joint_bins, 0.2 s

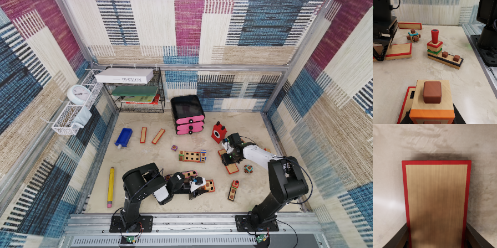R joints 15 97 55 -33 -1 -3, 327 -218 17, 23 9 -97, 30 -95 -1, 63. L joints -56 111 22 70 27 10, 157 -63 46, 10 -96 -27, -99 -10 0, 31. Camera -105 47 911, 63 -1 -78, -1 -100 1

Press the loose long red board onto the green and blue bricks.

128 120 153 94 128 127 63 128 128 128 128 128 128 0
